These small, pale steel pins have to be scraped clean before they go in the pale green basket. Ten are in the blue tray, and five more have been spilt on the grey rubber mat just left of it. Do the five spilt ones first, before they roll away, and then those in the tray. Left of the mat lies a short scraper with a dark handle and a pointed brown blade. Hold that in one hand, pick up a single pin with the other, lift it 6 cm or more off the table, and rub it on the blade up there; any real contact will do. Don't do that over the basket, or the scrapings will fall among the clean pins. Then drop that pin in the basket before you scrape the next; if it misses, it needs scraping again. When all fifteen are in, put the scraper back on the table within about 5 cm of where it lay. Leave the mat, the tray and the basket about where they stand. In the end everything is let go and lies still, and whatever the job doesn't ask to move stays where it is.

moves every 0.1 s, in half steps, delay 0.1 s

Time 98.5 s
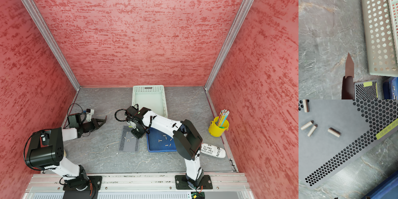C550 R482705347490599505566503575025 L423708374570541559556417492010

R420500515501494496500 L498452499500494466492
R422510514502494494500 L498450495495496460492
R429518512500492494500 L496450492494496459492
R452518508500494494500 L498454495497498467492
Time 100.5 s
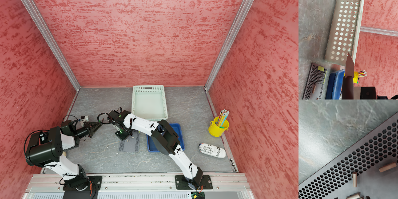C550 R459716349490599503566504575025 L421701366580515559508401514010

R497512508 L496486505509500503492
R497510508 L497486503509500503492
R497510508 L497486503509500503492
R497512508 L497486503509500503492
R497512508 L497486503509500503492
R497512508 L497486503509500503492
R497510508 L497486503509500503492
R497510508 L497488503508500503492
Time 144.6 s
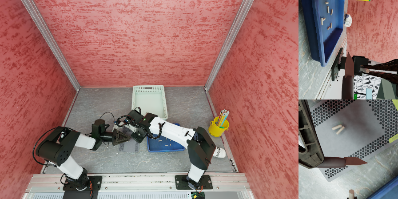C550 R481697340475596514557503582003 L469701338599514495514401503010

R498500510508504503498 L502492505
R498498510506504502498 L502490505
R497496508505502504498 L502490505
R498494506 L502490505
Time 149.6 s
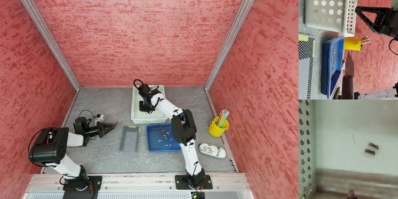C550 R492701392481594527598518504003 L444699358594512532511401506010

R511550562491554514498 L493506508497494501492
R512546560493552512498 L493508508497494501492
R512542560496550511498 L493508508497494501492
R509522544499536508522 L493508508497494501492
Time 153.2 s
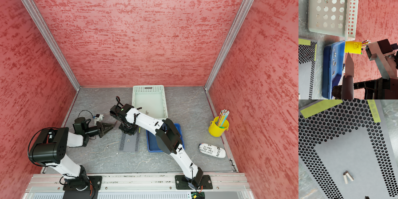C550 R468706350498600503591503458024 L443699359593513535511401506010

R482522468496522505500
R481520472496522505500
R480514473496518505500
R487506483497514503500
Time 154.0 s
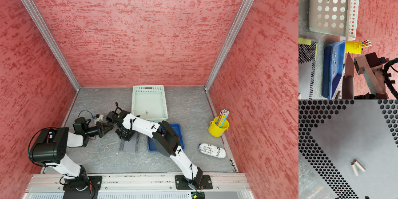C550 R462712345494600503583506444024 L443700359593513535511401506010

R501528492495516496500
R499528491495516496500
R501528492495514496500
R505522491495510496500
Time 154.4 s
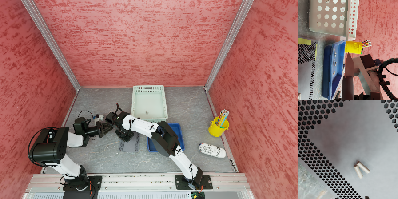C550 R461714344494600504578507438024 L443700359593513535511401506010

R509518493496506494500
R509514493496504494500
R509512493494502493500
R509512493496500494500
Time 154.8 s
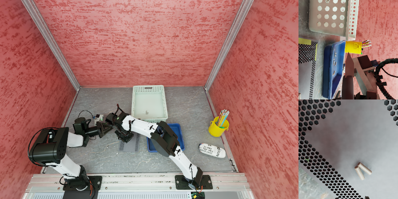C550 R460715344493600504576508436024 L443700359593513535511401506010

R509512493496500494500
R509510493496500494500
R509510493496500494500
R510510491496500494500
R509510493496500494500
R511510493496500494500
R511510493496500494500
R511510493496500494500
R512510491496500494500
R512510491496500494500
R511510493496500494500
R509508493496500494500
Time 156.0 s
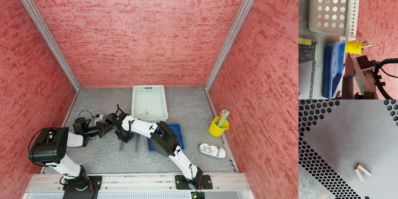C550 R460716344494600504576507436024 L443700359593513535511401506010

R509508493496500494500
R509508493495500496500
R509506493495500496500
R509506493495500496500
R508506495496500494500
R508506495496500494500
R510506495496500494500
R508504495495500496500
R508502495
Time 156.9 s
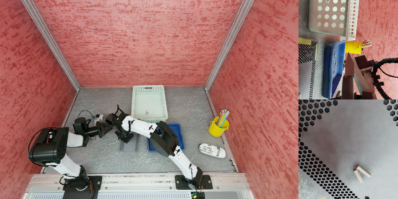C550 R460716344494600503576506436024 L443700359593513535511401506010

R508502495
R508502495
R513512494496508494500
R515520493493516491500
R515526493493518489500
R518532492491518488500
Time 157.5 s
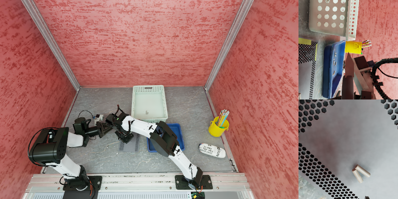C550 R461717344495600502574506433024 L443700359593513535511401506010

R517528494493512489500
R515522493493508491500
R515518493495504492500
R515518493495502492500
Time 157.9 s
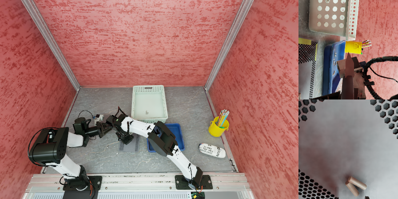C550 R461721343498600500571502429024 L443700359593513535511401506010

R515520493495502492500
R515522493493502489500
R517522494495502490500
R517522494495502492500
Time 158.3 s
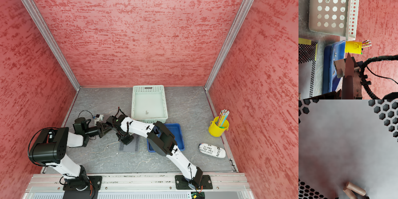C550 R462722343499600500570501429024 L443700359593513535511401506010

R517522494495502492477
R517522494495502492477
R515522493495502492492
R515520495495502492500
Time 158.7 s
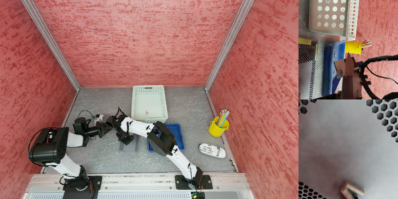C550 R462722343499600499570500429005 L443700359593513535511401506010

R515520495495502492500
R515520495495502492500
R515504493496496492497
R515488493498492493497
R519472494503476492497
R523458496507460494497
R527446495510450495497
R529432498515442499497
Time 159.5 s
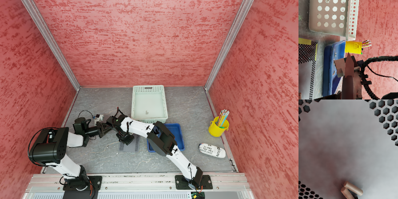C550 R463722342501600499576499436005 L443700359593513535511401506010

R530420500518440502497
R528414504519438507497
R525418507521438508497
R524424509523438508497
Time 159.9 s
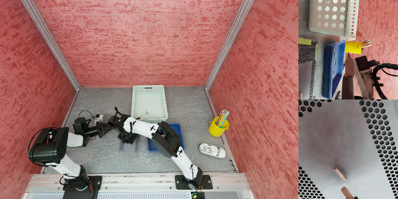C550 R468716341501600502591500458005 L443700359593513535511401506010

R526430512522438510497
R527432512522438510497
R525432513524438511497
R526432516524438511497
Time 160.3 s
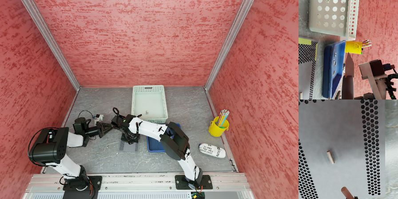C550 R472709339497600507599504486005 L443700359593513535511401506010

R530432517526438512497
R529434519525438513497
R530434517523438513497 L508500495500504500492
R526436516523438513497 L518500492498508499492
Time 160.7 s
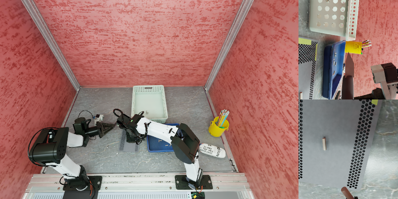C550 R478704339492599511599507515005 L443700359593513535511401506010

R525438513523438513497 L537500480498514499492
R525440507521438512497 L557500467498522499492
R523440506520438514497 L571500458500528500492
R521440506520440516497 L573500452500530500492
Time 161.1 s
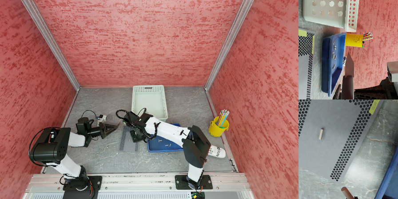C550 R484698339486598514591507541005 L449700356595513527512401505010

R513448505516452514497 L554498464500522500492
R493470506516456510497 L550498463500522500492
R480488508516458508497 L548498462500522500492
R476498508514462507497 L549498460500522500492
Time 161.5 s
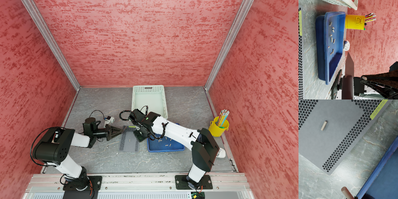C550 R487695340481597515579506560005 L458700349598513514513401504010

R476500508512468507497 L541498464500518500492
R475496510512472507497 L532498471500514500492
R478498509511476506497 L526498475500512500492
R481500506509480505497 L522498480500510500492
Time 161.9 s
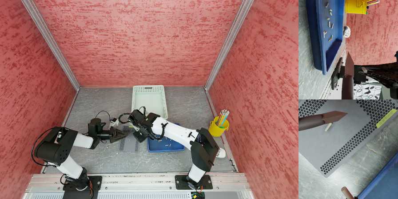C550 R486696341479596516571503571005 L465700343599513503513401503010

R482500504509482505497 L517498483500508500492
R482498504508484507497 L516498487500508500492
R482498504508484507497 L514498486500508500492
R481498506508484507497 L516498487500508500492
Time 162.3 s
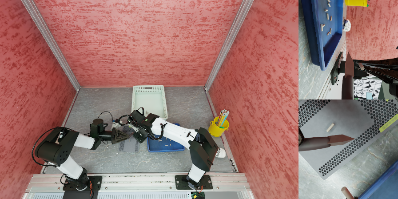C550 R485697341479596517566502575005 L468700340599513498513401502010

R481496506506486507497 L513496488500506500492
R482496504506486507497 L509496493
R482496504506486507497 L505496498
R482494502506488507497 L502496501
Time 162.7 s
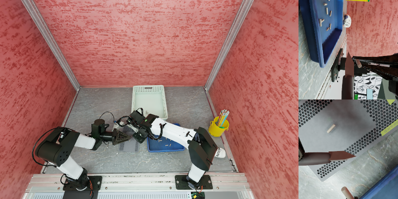C550 R484699341478596517563501578005 L469700338599513496513401502010

R484494503504490506497 L502496501
R487492502504492506497 L502496501
R487492502504494506497 L504496501
R487490502504494508497 L504496501
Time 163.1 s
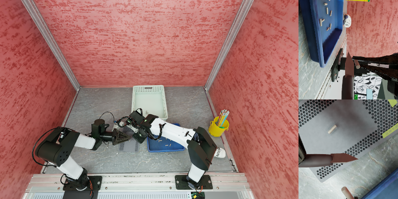C550 R484699341478596517561500579005 L469700338599513495513401502010

R487490502504494508497 L504496501
R487490502504496508497 L504496501
R487490502504496508497 L504496501
R487490502504496508497 L502496501
R487490502504496508497 L502496501
R487490502504496508497 L501496503
R489490502504496506497 L502496501
R493490502502496505497 L501496503
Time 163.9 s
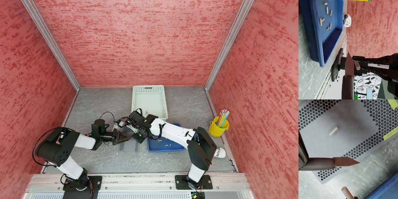C550 R483699341477596517560500580005 L469700338599513495513401502010

R496490501 L501496503
R498492499 L501496503
R499492502 L502496501
R499492502 L502496501
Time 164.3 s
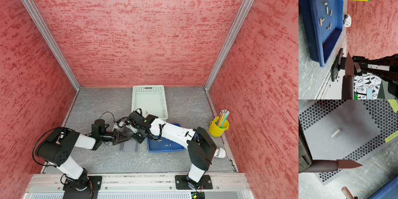C550 R482699341476596517559501581005 L469700338599513495514401502010

R499492502 L501496503
R499492502 L501496503
R499492502 L501496503
R499492502 L501496503
R499492502 L502496501
R499492502 L501496503
R501502504 L501496503
R499512508501502498497 L501496503
R499520508 L501496503
R499524508498502495497 L501496503
R490520516500502500497 L501496503
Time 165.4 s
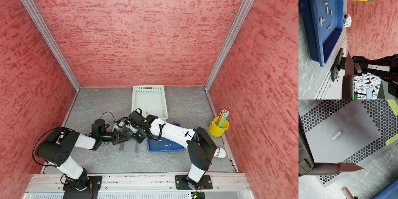C550 R481699342475595518558501581005 L469700338599513495514401502010

R481516523503502503497 L502496501
R476508525505502508497
R476502525507502509497
R484504522506502507497
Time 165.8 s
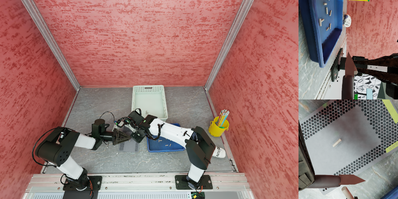C550 R479699343472594519558501581005 L469700338599513495513401502010

R486506520504502506497
R492510516
R500512513
R504510512499504497497
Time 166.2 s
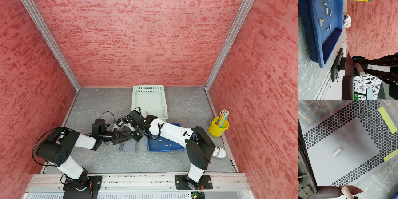C550 R477698345469592522559500581005 L469700338599513495514401502010

R506508513499504497497
R510506514499506497497
R513502516499506497497
R522502516499508497497
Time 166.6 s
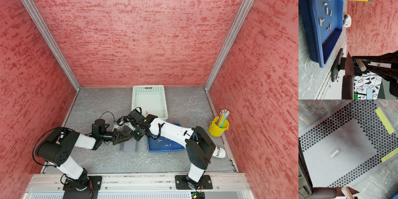C550 R478698346469592522559500580005 L469700338599513495514401502010

R528500517497510497497
R535500521497512497497
R540498523496514494497
R547486534495512496497
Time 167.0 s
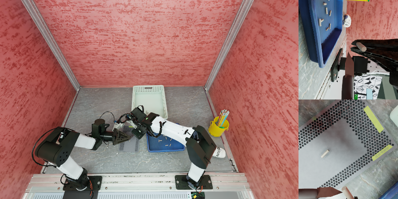C550 R481698350470593523563500578005 L469700338599513495513401502010

R549474546497512497497
R545464563496520501497 L493500506501498498492
R536462575495528502497 L489500513501494498492
R526476563493526502497 L486500514500494500492
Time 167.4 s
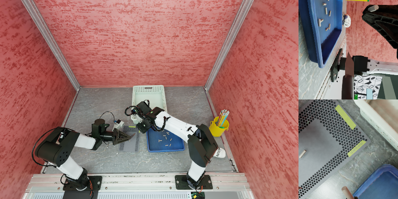C550 R488694358472593525570501572005 L469699339599513495513401501010

R523500564487532500497 L474504525498488499492
R523516566481536499497 L461506537497482501492
R518516562483534500497 L461504537497482501492
R518518568485538501497 L453506540497478501492
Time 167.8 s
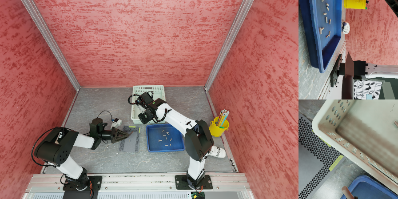C550 R491691370474593528579504561004 L466699343599513502513401502010

R518522568485540501497 L446506544497476501492
R515522563487536502497 L446504542498476499492
R520542563487538502497 L443504541498476499492
R522558557485542501497 L439506539498476499492
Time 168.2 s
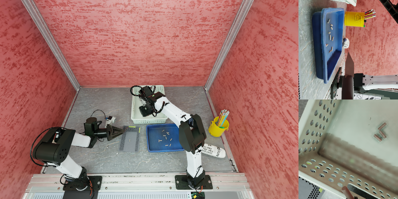C550 R493693381477593528588508547004 L458699350598513514512401503010

R517556551487538502497 L445506535497478501492
R515570546487540502497 L446506531497478501492
R514576543490542503497 L448508526497480501492
R509566539494538504497 L453506523498482499492
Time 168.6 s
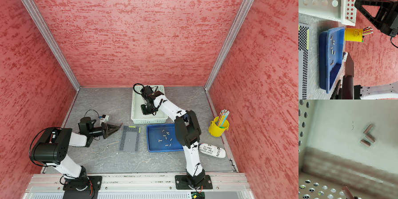C550 R495702387480595525595511530004 L450699356596513526512401505010

R509568539494538504497 L459506519498484499492
R512570536495538502497 L467506514498488499492
R513560528496530501521 L476508506496492501492
R514546520496522499521 L484508503496494501492
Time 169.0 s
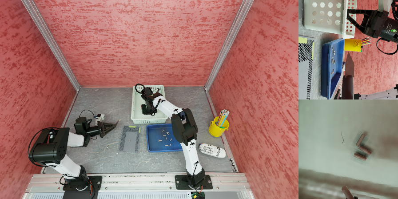C550 R495709392481595525598516516007 L444699359593512534511401505010

R513530511497514497515 L492508499
R514524509498510495500 L494508500
R514526507498508495500 L494508500
R514526507498508493500 L494508500
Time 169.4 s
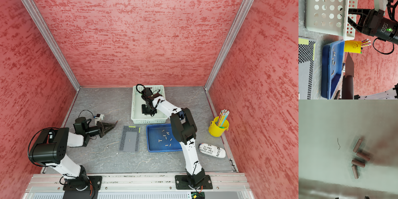C550 R495711393481595526598517512024 L444699359593513535511401506010

R509502499498508493500 L494508500
R506480489496508492500 L494508500
R497454478495504492500 L494508500
R493428472495502490500 L494508500
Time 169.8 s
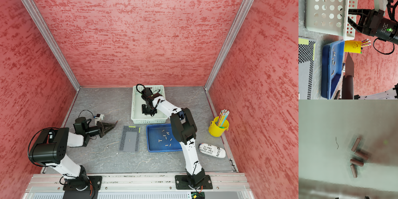C550 R496710393482595525598516510024 L444699359593513535511401506010

R487412465498500489500 L494508500
R484420445496498488500 L494506498
R485430431494500487500 L497506497
R484436422495500485500 L499506497
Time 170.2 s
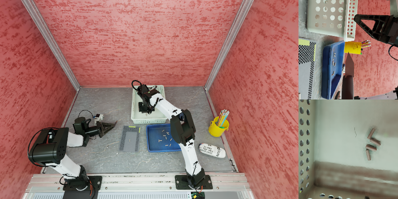C550 R491700388483596524598514514024 L443699359593513535511401506010

R491450443496502488500 L499504497
R489466443498502489500 L499504497
R487482438498504489500 L499504497
R481490425498504487500 L501504498
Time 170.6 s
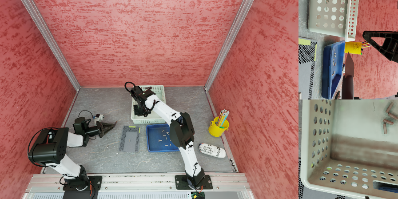C550 R485694378485597521598511517024 L443699359593513536511401507010

R487494436498504489500 L501504498
R487506438498502489500 L501504498
R490518441500504489500 L501504498
R485528435500504487500 L501504498
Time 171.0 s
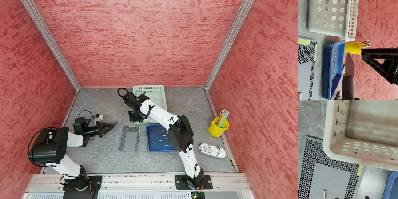C550 R479695367488598518597508521024 L443699359593513536511401507010

R486518452503504491500
R477520458505502493500
R478526460505504493500
R479538454503504492500
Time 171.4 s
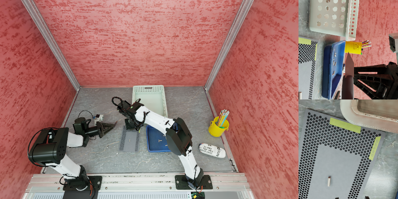C550 R475700357492598515597505524024 L443699359593513536511401507009

R484530462505504493500
R480536461505502493500
R483536466505504493500
R485538467503504491500
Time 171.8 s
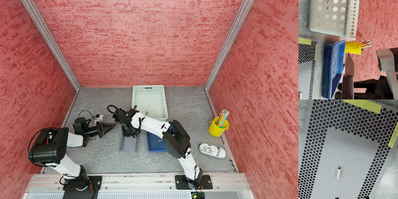C550 R470706349493599514597503526024 L443699359593513536511401507009

R493530478503504491500
R496538494503510492500
R501548504503516492500
R502552507503518492500
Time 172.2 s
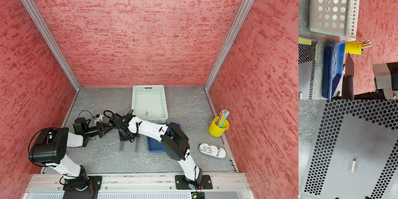C550 R466707344492598515596504527024 L443700359592513536511401507009

R502554505503518492500
R504548506503516492500
R503544503502514494500
R503538503503512492500
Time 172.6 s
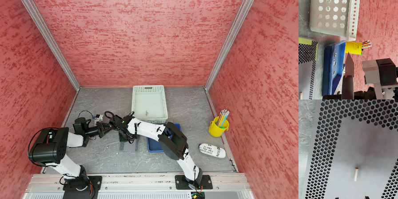C550 R465712344491598516598505520024 L443700359592513536511401507009

R506540502501512492500
R504542501501512492500
R508538501502510490500
R509536499502510490500
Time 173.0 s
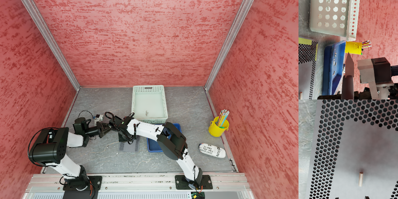C550 R464714345490598516598507517024 L443700359592513536511401507009

R511534500502508490500
R513532500502508490500
R514532503502506490500
R515530501502506488500
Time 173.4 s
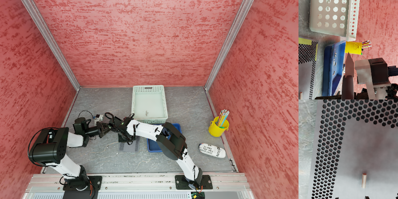C550 R463715344490598516599508515024 L443700359592513536511401507009

R515530501500506487500
R515528501500506487500
R515528501500504487500
R515526501502504488500
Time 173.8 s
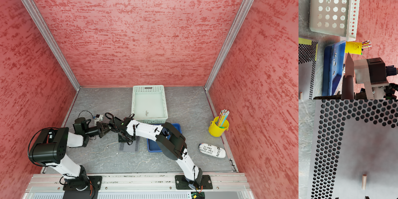C550 R464715344490598516599508515024 L443700359592513536511401507009

R514524503502504490500
R515524501502504490500
R515524501502504490500
R515524501502504488500
R515522501502504488500
R514522503502504490500
